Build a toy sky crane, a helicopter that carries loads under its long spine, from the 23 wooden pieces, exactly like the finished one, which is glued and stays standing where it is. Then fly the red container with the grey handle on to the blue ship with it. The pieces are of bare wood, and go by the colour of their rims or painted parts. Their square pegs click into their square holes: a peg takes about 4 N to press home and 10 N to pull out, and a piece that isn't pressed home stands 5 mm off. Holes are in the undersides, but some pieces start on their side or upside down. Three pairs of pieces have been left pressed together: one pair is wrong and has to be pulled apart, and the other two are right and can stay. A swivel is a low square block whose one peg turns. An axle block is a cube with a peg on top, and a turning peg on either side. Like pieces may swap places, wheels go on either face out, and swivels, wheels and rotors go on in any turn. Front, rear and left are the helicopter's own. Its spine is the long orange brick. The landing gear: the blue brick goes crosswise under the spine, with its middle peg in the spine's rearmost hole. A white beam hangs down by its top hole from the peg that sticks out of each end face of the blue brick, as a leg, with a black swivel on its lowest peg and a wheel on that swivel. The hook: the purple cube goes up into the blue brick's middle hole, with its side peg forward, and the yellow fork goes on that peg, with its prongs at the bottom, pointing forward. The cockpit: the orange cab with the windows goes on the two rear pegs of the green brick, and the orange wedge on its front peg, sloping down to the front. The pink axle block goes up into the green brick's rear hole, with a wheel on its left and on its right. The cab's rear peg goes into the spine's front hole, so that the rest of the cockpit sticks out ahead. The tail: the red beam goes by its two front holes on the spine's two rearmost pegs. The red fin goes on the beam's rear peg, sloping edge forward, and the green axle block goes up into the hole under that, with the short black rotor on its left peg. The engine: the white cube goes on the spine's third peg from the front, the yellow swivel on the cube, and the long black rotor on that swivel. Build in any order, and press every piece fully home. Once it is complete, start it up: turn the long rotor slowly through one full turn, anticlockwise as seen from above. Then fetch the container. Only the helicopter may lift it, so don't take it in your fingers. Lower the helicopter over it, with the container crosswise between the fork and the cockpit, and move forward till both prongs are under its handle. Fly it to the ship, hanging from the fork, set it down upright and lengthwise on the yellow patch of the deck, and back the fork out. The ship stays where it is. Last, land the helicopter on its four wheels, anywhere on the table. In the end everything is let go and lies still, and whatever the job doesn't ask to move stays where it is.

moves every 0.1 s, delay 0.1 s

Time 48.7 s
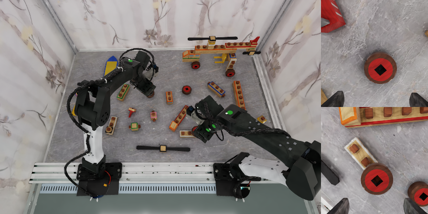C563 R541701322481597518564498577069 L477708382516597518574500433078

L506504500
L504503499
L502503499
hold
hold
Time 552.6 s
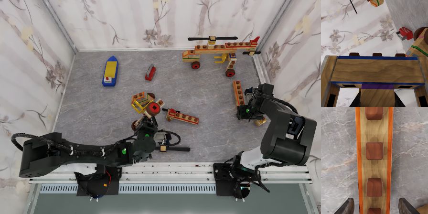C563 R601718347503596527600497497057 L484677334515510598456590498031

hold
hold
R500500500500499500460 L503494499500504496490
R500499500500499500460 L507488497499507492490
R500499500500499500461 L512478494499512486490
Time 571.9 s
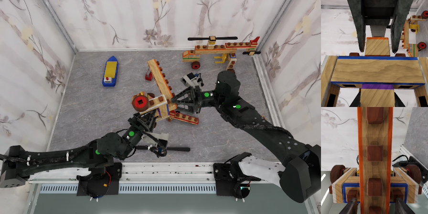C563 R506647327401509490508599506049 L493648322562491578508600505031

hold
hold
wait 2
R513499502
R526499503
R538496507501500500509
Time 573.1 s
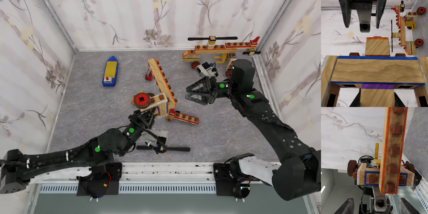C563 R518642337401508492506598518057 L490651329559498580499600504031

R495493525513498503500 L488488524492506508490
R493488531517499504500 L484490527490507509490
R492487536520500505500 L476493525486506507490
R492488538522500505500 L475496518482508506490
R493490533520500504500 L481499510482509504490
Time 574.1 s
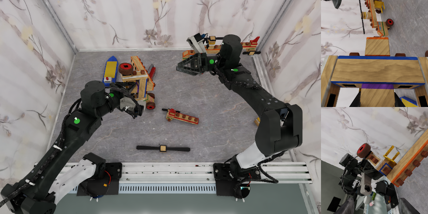C563 R512637362400504492499585553057 L471654350559536573483593468031

R492498530519501504500 L492488513486505490490
R490503533519501505500 L487488515486503489490
R489504535521501505500 L485489513485503487490
R491502529518501504500 L491488508488504488490
R491506531519501505500 L490489507489502488490
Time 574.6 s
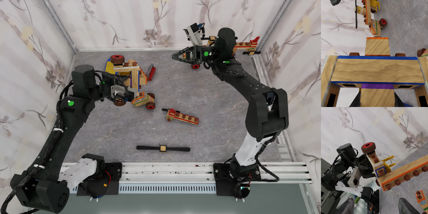C563 R508638375400501492494570571057 L463654359562544565493586449031

R490508532522501505500 L493489503490503488490
R488513538525501506500 L498488501492504490490
R487519540526502506500 L500489500495503493490
R488523537526502507500 L505490496498504495490
R488523535527502507500 L506491495498504495490
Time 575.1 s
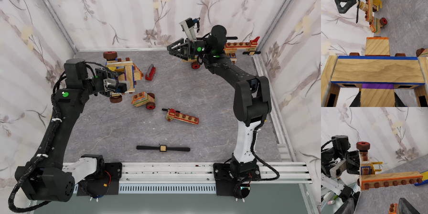C563 R504643389401498490490547588057 L459653362564545562500581442031

R489524532527503508500 L505490496499503496490
R489526529527503508500 L504491497499503496490
R490529526526503508500 L503492498499502497490
R491532525526503508500 L502495499
R492536522525503508500
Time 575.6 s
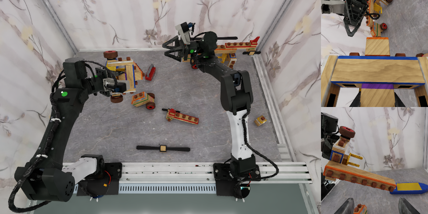C563 R499655401401493488487510599057 L460650361568543560501581441031

R493538520525504509500
R494541515524504509500
R495542512524504509500
R495542508524504510500
R495540505524504510500
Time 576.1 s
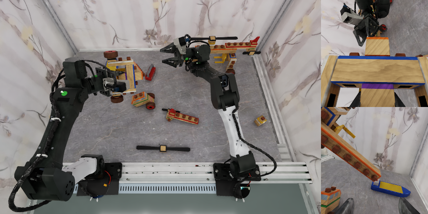C563 R496672405402490485488475596057 L460651361568543559501580440031

R489525496524503510500
R482510489523503510500
R476492482523503511500
R472485479522503512500
R473477478522504512500
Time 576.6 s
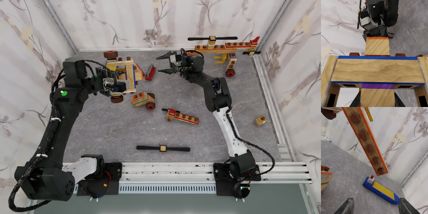C563 R489682399403488478488445583057 L460651361568543559501580440031

R476464479524505513500
R486462488518506511500
R489465492516506511500
R491474494512506509500
R490481494508506508500
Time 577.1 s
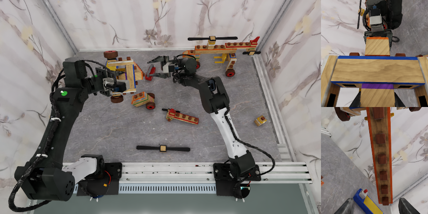C563 R481675390405485474494423564057 L460651361568543559501580440031

R491482495505505507500
R490479498502505506500
R492479501500505505500
R493480503497506504500
R492481504496505503500
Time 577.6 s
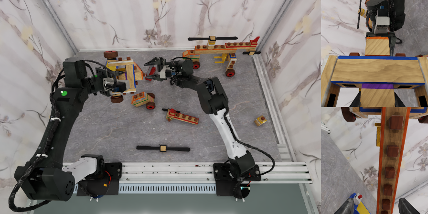C563 R477674386405484472497417556057 L460651361568543559501580440031

R492483504495505502500
R491483504495505502500
R493482505495505502500
R496483506495505502500
R498484506494505502500
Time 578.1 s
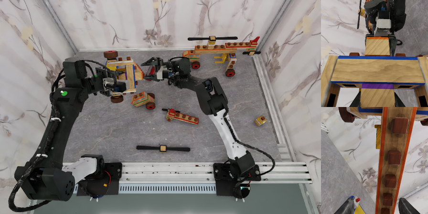C563 R473673385405484472498416555057 L460651361568543559501580440031

R500485507494505502500
R500485507494505502500
R500485506494504502500
R500485506494504502500
R501487505495504502500
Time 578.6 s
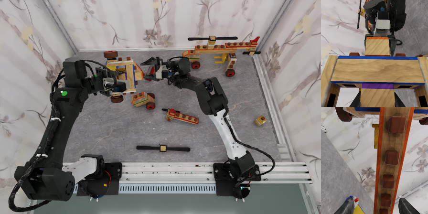C563 R473672386405483474500417556057 L460651361568543559501580440031

R501491504496503501500
R501496502497501500500
hold
R500503501
R500503500
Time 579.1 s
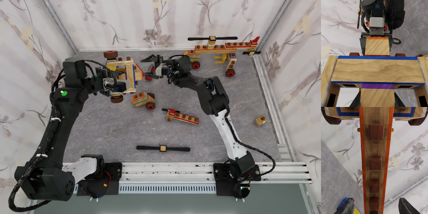C563 R473668387405481477502419559057 L460651361568543559501580440031

R500503501
R500503500
R500503500
R500503500
R500503500
R500503500
R500503500
R491500497500500499500
R484499494499501499500
R481498493
R480494492
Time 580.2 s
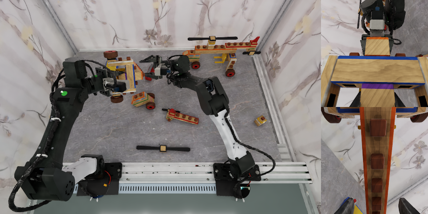C563 R471670386404482477501420560057 L460651361568543559501580440031

R483491494
R487488497
R491486499502502501500
R492484498503502502500
R491483497503501502500
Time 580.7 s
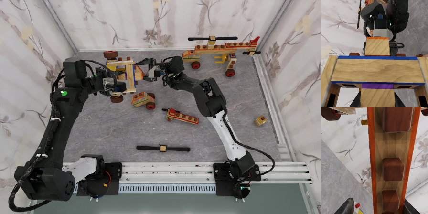C563 R466672385404483478500422563057 L460651361568543559501580440031

R490482495504501502500
R489482495504501502500
R491483495504501502500
R494482496504500502500
R497483496504500502500
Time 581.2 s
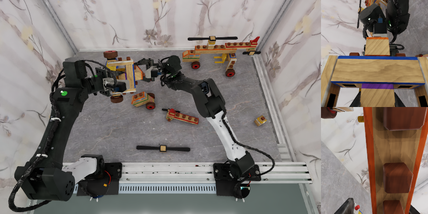C563 R462671384404483478500422563057 L460651361568543559501580440031

R498483496504500503500
R499484496504500502500
R499485496504500502500
R499485496504500502500
R499486497503500502500
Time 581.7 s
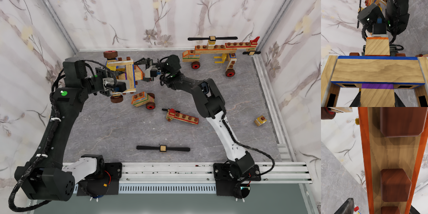C563 R462670384404483478500422562057 L460651361568543560501580440031

R500491499
R500497500
hold
R500502501
R501502501
R501502501
R500502501
R501502501
R501502501
R500502501
R500502501
hold
R500501500500500500460
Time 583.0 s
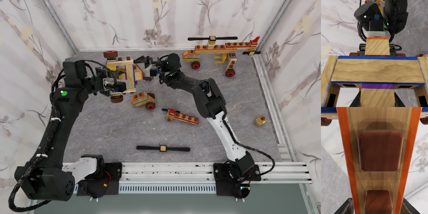C563 R462666383404482478501420560057 L460651361568543560501580440031

R500500500500500500460
R500500500500500500461
R500500500500500500470
R500500500500500500470
R500500500500500500470
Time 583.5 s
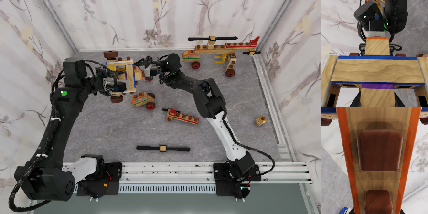C563 R462666383404482478501420560031 L460651361568543560501580440031

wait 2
L500500500500500500514
L500500500500500500512
L500500500500500500511
L498505499497499501500
L490500492497499501500
L481495484497499501500
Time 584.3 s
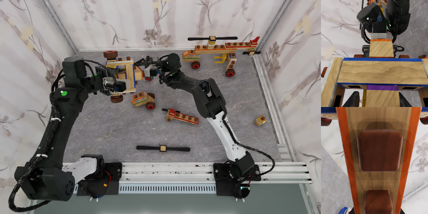C563 R462666383404482478501420560031 L460649361569541560501582442042

R511503505498499500490 L483488474497499501500
R522506510497499499490 L491483466
R533510513496498499490 L505490469494501501515
R542516517495499498490 L511501475490502501515
R542520518493499497490 L513519484484502501509
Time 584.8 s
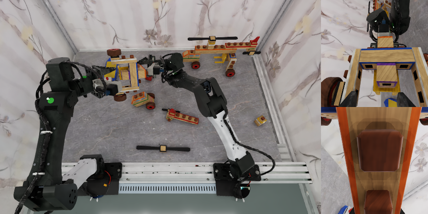C563 R469665386404481477501420560031 L457637352569537563501586449056

R541517513492500497490 L509540497476503500500
R539510507492500497490 L502553509472503500500
R532505503493501497490 L499551511474502501500
R526487495496502499490 L498553510474504500500
R523467489499503501490 L497551506475504499500
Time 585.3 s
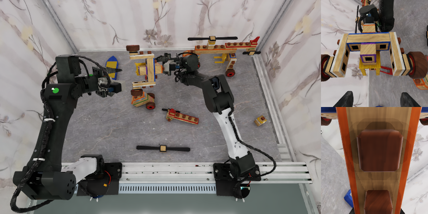C563 R483671391403484481500424565031 L460647355572547551497575434057

R521451485503504503490 L497543503478505498500
R523441483506505505490 L498545502476505497500
R525444481507506505490 L498547500475506495500
R526456485505507504490 L498544498476505495500
R527464484503508504490 L497546497475505493500
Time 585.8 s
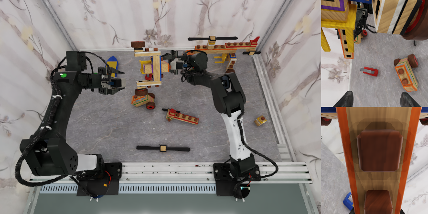C563 R491657384403484482502423563031 L459660362576553537496561421057

R527467481503508503490 L497545495475506491500
R522472483502508503490 L498540493477505492500
R519472484503508504490 L498543492474504489500
R517475487502508504490 L498544491473504487500
R512485494500507503490 L496548492471503484500
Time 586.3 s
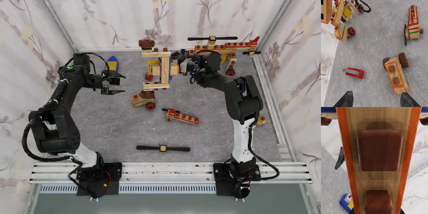C563 R499647375402484486505419558031 L457674366582552523496546411057

R508490502499506503490 L495550491469502483500
R504494507497505503490 L496547488470501481500
R503497508496505503490 L497539487472500481500
R503497508496505503490 L500527484476499484500
R503497508496505503490 L501521484478498485500
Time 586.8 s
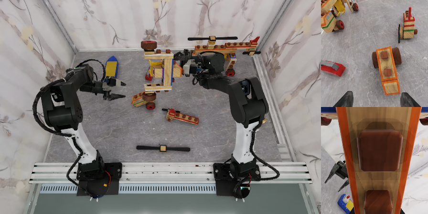C563 R501645373402483488507418556031 L452694370591540510501522402057

R503497507496504503490 L501517484479498486500
R502497505497503502490 L501519484478498486500
R501497502498502501490 L500519484478498488500
L505513483480498490500
R500498499 L509508483482499492500
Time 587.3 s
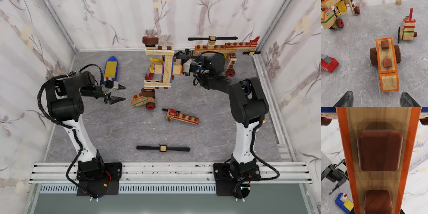C563 R502645375402481492511420558031 L451699371594532509504515401057

R500496498 L512506484483499493500
R500496497 L513509483482499494500
R500497498 L514512482482499494500
L515512481482500494500
L513509482483500495500
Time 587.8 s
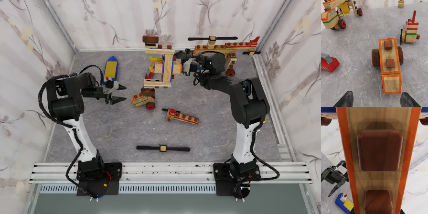C563 R502644375402481493512420559031 L452700371595529511507513401057

L510507482483500496500
L508507481483500496500
L508506480484501496500
L508506480484501496500
L508506480484501496500
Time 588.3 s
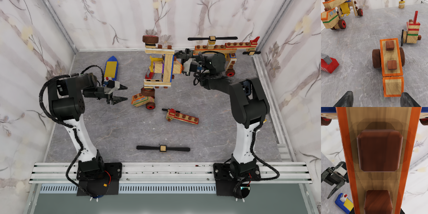C563 R502644375402481493512420559031 L453701372595528511507512401057

L507506481484501496500
L505504484486500497500
L503503489489500498500
L502501492492500499500
L501500496495500499500
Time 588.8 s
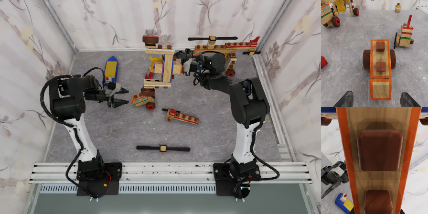C563 R502644375402481493512420558031 L455702367596527507507501400057

L500500498
hold
hold
hold
L500499502
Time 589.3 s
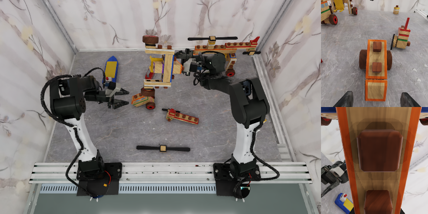C563 R502644375402481493512420558031 L455702366596526506507497400057

L500499502
L499499502
L499499502
L500499502
hold
L509501502
L516503502
L516503501503500500500
L516500502504500500500
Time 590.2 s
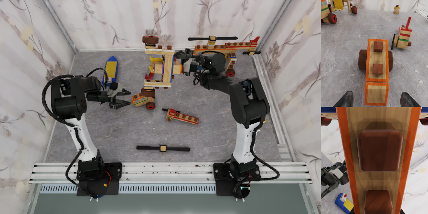C563 R502644374402481492511419558031 L458704366596526505506495400057

L512495506505499500500
L512495506505499500500
L510494504504499500500
L509495504504499500500
L508494504504499500500
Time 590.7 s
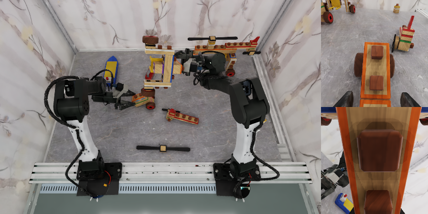C563 R502644374402481492511419558031 L463706367596527505506495400057

L509494504505499500500
L509494503505499500500
L508494503505499500500
L505493504505500500500
L502492504505500500500
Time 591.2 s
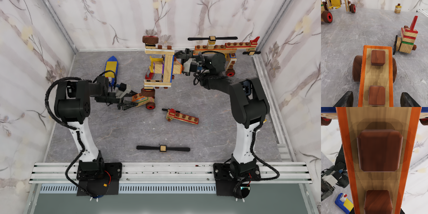C563 R502644374402481492511419558031 L467707367596527506507494400057

L501492503505500500500
L500492503505500500500
L500492503505500500500
L501492502505500500500
L501492502505500500500
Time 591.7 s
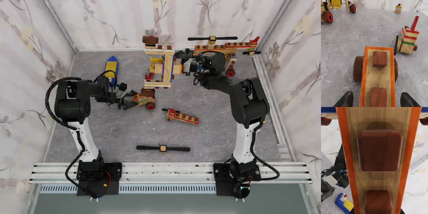C563 R502644374402481492511419558031 L467707367596527506507496400057

L500494501504500500500
L500498499
L500502498
L500502498
L500502499
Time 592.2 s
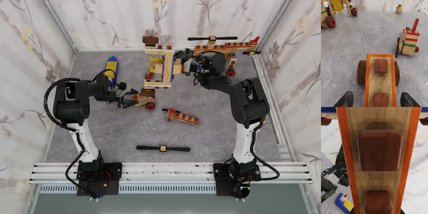C563 R502644374402481492511419558031 L467705368596526507508500400057

hold
hold
L500501500500500500460
L500500500500500500460
L500500500500500500461
L500500500500500500470
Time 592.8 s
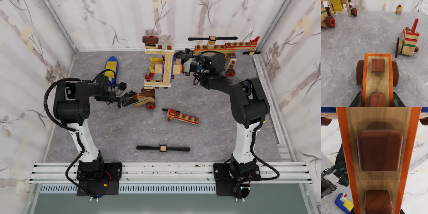C563 R502644374402481492511419558031 L467705368596526507507499400031

L500500500500500500470
L500500500500500500470
L499488500
L499475500
R498498499495500500490 L491466496498499501490
R497496498490499500490 L483459495497498502490
R496494497485499500490 L473464488495498501490
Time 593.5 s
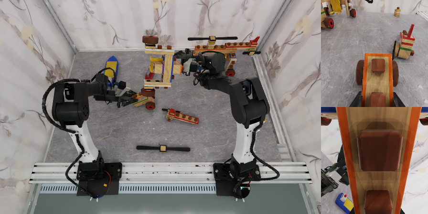C563 R502644375402481493511421560031 L467698366596526506507497400031

R496492497482500501490 L464473480490497501490
R495490495480500501490 L460481472487497500490
R495489494484501502490 L474487475489499500490
R496486492482501502490 L482484471492501504490
R496482490481501502490 L485480467496503508490
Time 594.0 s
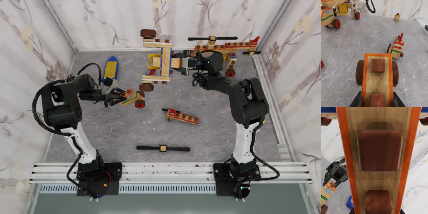C563 R500646376402481495509433574031 L454691362596527509512490401031

R497480490484501502490 L487479471498503509490
R496479488482501502490 L488479470502502513490
R496480488479500502490 L491486470504502517490
R496482487475500502490 L491491469505501521490
R495482487473500503490 L489493473507499523490
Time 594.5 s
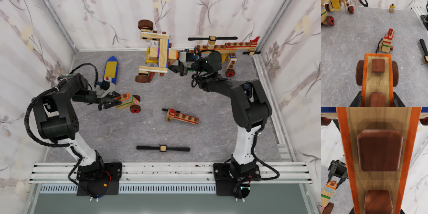C563 R498644375402481499509453588031 L451684352591540508510498401031

R496483487473500503490 L486497479508496524490
R496483486474500503490 L483501483508493524490
R497483485474500502490 L481502487508491523490
R498483484475500502490 L479502490509489523490
R498483484476500503490 L477502494509487522490
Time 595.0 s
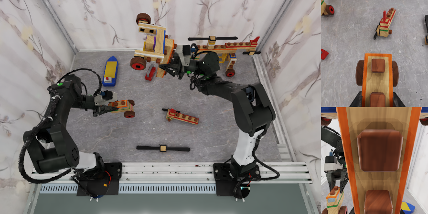C563 R495644374402482507509489599031 L449680343577560520512517402031

R498484483477500503490 L475501496510486522490
R498486483477500503490 L474500499511484521490
R499486482477500503490 L472498501512483520490
R500484481479500503490 L471496503514481518490
R500483480480500504490 L470493505515480517490
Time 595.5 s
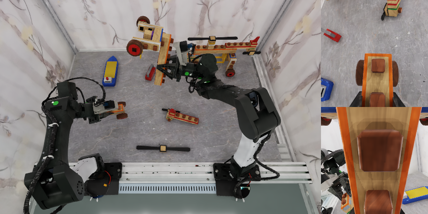C563 R493646372402487516511531594031 L443679337556571542520538410031

R497484481481500504490 L469491507516479516490
R493485483481500504490 L468488508517478516490
R488488486481500504490 L467485509518477515490
R484489488482500504490 L466482510519477514490
R482488489483500505490 L466478510521477512490
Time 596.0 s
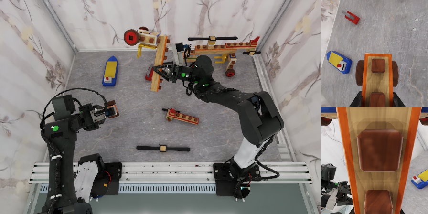C563 R489650371403494523514561578031 L437677335536569563529556422031

R481485491484500505490 L465475511522476511490
R480484492485500506490 L465473510523476510490
R478483494486501506490 L464468509524475509490
R477486495486501506490 L465464508526475508490
R476489494485501505490 L466461508527475507490
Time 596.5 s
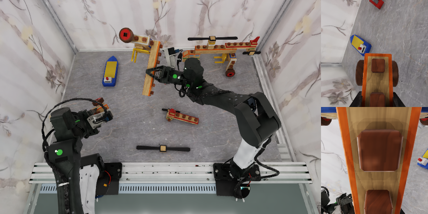C563 R481656370404505529519586548031 L429673333513554583539574445031

R478489494487501505490 L481469520522479506490
R479486493490501505490 L497477531518483505490
R482482493494500506490 L504481537515485503490
R480481492493500507490 L504479536516481501490
R479481492493501507490 L504472533519479500490
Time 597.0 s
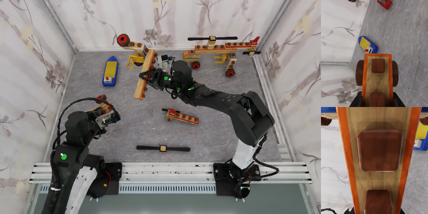C563 R475664370407516533524595521031 L435677336509550586535579450031

R481477492497500507490 L502466527521481499490
R479479490495500507490 L502462520520482496490
R479479491494501507490 L497461514519482495490
R481476492497500508490 L497462511517484495490
R482477492499500508490 L494464511516486494490
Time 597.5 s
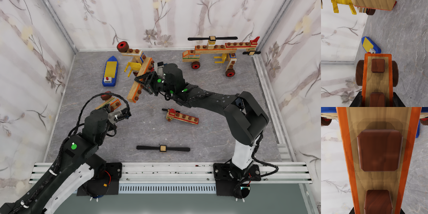C563 R469670368410526535527596497031 L442678340503547588534583455031

R484475492500499508490 L488464512515486494490
R484474493501499508490 L488464512515487494490
R484471493503498509490 L490465512514489494490
R485468494505498509490 L491465512514490495490
R485468493506497509490 L492466511514490495490
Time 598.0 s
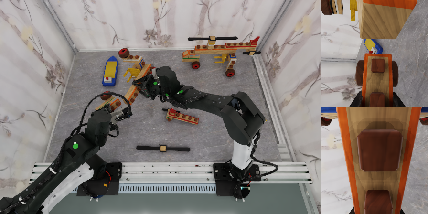C563 R466675366413534536528594480031 L442677341499544590536584459031

R484468493506497509490 L493467510513491495490
R484468493506497509490 L494472508511493495490
R484468494507497509490 L496480506508496497490
R486466495508496509490 L498490503504498498490
R488465496510495510490 L499496501
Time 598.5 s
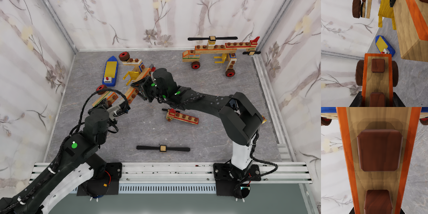C563 R464677364415538536529592473031 L441669343494535593542586471031

R488463497511494510490
R488462497512494510490
R488462497512494510490
R489462496513494510490
R489463497512494510490
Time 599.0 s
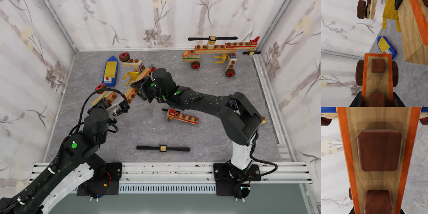C563 R464677365415538536529591471031 L440668343494534594543586472031

R491467497512495509490
R492470498510496509490 L501502500
R495475499508498507490 L501502500
R497480500506499506490 L501502500
R499485501504500504490 L501502500
